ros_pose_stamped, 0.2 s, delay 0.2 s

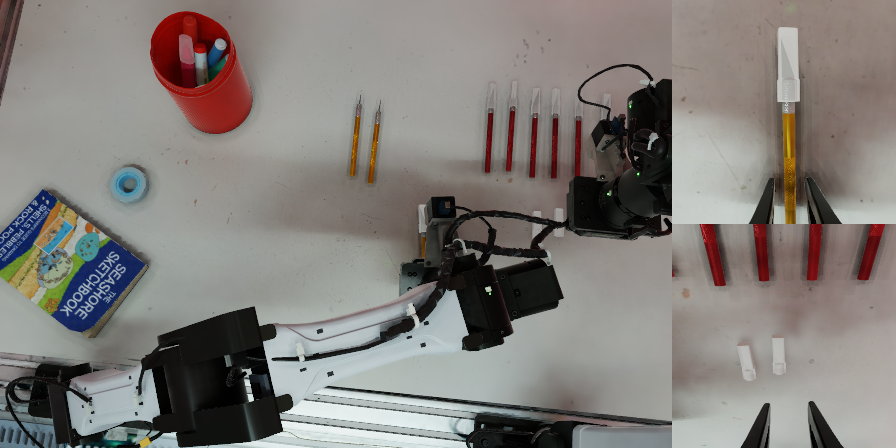R 303 -316 65, -6 -2 -100, 1 -100 1, 26. L 217 -122 18, 29 5 -96, 12 -99 -2, 20. Camera 140 4 746, 18 2 -98, 11 -99 0
right_pose: {position: {x: 0.3035, y: -0.3159, z: 0.0649}, orientation: {x: 1.000, y: 0.005, z: -0.029, w: 0.008}}
right_gripper: {position: 0.0259}
left_pose: {position: {x: 0.2166, y: -0.1220, z: 0.0178}, orientation: {x: -0.987, y: -0.059, z: -0.147, w: 0.018}}
left_gripper: {position: 0.0202}

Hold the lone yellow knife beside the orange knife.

right_pose: {position: {x: 0.3091, y: -0.3158, z: 0.0719}, orientation: {x: 1.000, y: 0.001, z: -0.011, w: 0.003}}
right_gripper: {position: 0.0265}
left_pose: {position: {x: 0.2158, y: -0.1203, z: 0.0051}, orientation: {x: -0.988, y: -0.057, z: -0.140, w: 0.031}}
left_gripper: {position: 0.0214}
